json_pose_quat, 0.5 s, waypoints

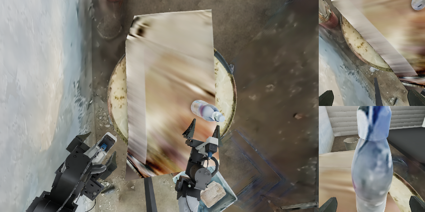R 536 9 1058, 91 39 -14, 39 -92 -1, 92. L 275 263 1183, 50 0 -86, -1 -100 0, 92. Camera 476 296 1850, 0 -13 -99, 65 -76 10
{"right": {"position": [0.536, 0.009, 1.058], "rotation": [0.138, -0.739, -0.148, -0.643], "gripper": 0.092}, "left": {"position": [0.275, 0.263, 1.183], "rotation": [0.000, 0.965, -0.006, 0.260], "gripper": 0.092}}

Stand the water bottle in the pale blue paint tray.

{"right": {"position": [0.577, 0.029, 1.053], "rotation": [0.143, -0.736, -0.140, -0.647], "gripper": 0.091}}
